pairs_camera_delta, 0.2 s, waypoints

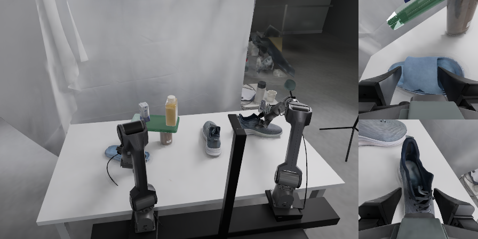R 468 10 1504, -48 43 76, 37 -68 63, 82. L -241 168 1323, -10 -7 99, 88 45 12, 85. Camera 932, 0 -83 -56

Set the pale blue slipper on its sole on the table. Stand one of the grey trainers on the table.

R: position x=-1 y=+2 z=-2 rotation rx=-0.4 ry=-0.4 rz=-0.2 grip=+23 | L: position x=+0 y=+0 z=+0 rotation rx=-0.5 ry=-0.1 rz=+0.1 grip=+19
